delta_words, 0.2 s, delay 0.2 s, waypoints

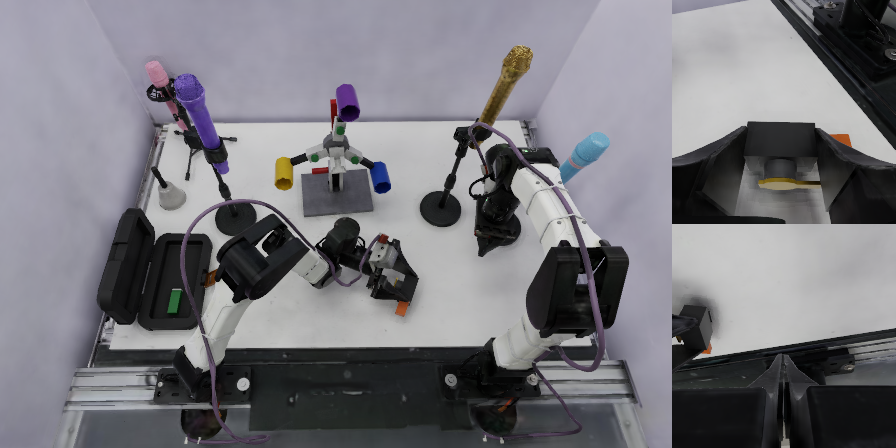R 307 797 410, 0 100 -1, 98 0 -22, 0. L 156 889 363, 92 8 -38, -38 -1 -92, 60. Camera 948, -1 86 51, 100 1 0

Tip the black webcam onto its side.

R away 1 tipaway 0 L right 1 down 4 away 2 tipnear 1 ccw 1 close 41
